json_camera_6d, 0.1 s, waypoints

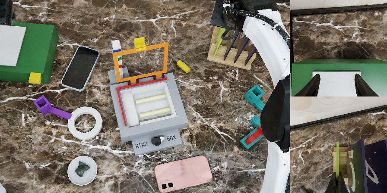R 239 -229 884, 12 -19 97, 97 25 -7, 4. L -415 -235 890, -1 -6 100, 100 8 1, 59. Camera 850, 4 -40 -92
{"right": {"position": [0.239, -0.229, 0.884], "rotation": [0.227, -0.950, -0.213, 0.966, 0.248, -0.074], "gripper": 0.004}, "left": {"position": [-0.415, -0.235, 0.890], "rotation": [0.084, -0.995, -0.055, 0.996, 0.084, 0.011], "gripper": 0.059}}

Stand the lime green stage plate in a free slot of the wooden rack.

{"right": {"position": [0.239, -0.229, 0.884], "rotation": [0.230, -0.952, -0.203, 0.965, 0.249, -0.077], "gripper": 0.018}, "left": {"position": [-0.416, -0.235, 0.890], "rotation": [0.086, -0.995, -0.056, 0.996, 0.086, 0.009], "gripper": 0.060}}
